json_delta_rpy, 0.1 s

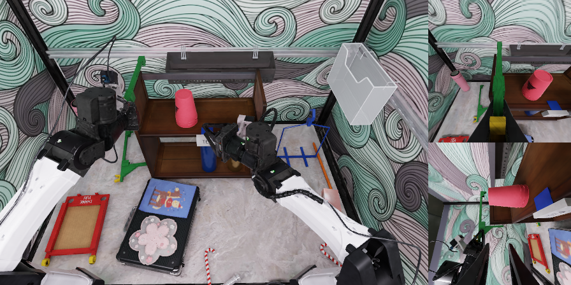R 359 -35 366, 68 73 -10, -6 -8 -100, 32. L 393 185 433, 94 0 -33, 0 -100 0, 13. Camera -127 -54 880, 65 0 -76, -1 -100 -1

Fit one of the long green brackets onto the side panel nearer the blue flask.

{"right": {"grip": 0.33}, "left": {"position": {"x": 0.3, "y": 3.7, "z": -2.1}, "rotation": {"roll": 2.1, "pitch": 0.3, "yaw": -0.2}, "grip": 0.00}}
